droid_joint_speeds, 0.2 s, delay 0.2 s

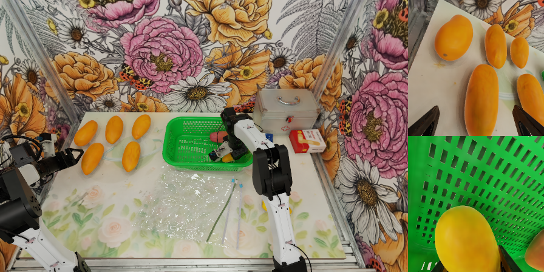R joints 15 139 120 -64 8 -101, 494 -198 32, 18 -11 -98, 90 42 12, 52. L joints 34 109 65 -3 42 3, 442 464 94, 80 -28 -53, -1 -89 46, 88. Camera -136 -47 878, 65 -2 -76, -1 -100 1

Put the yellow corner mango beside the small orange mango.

[0.00, 0.02, 0.04, -0.01, 0.01, 0.00, 0.46, 0.03, -0.04, 0.01, -0.07, 0.02, -0.05, 0.08]
